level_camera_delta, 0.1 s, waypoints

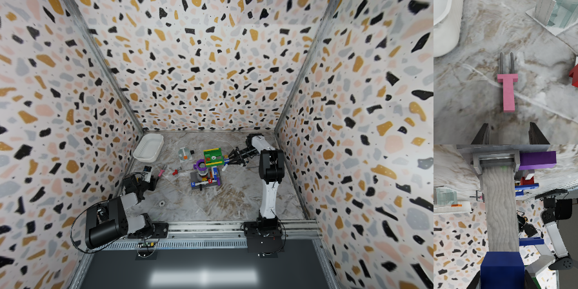R 79 743 485, -89 39 -23, 21 -9 -97, 36. L -392 850 422, 21 57 79, 97 -2 -24, 38. Camera 898, 1 77 64, 100 -1 0

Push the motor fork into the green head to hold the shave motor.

R499499497499499500464 L499505504500501500498
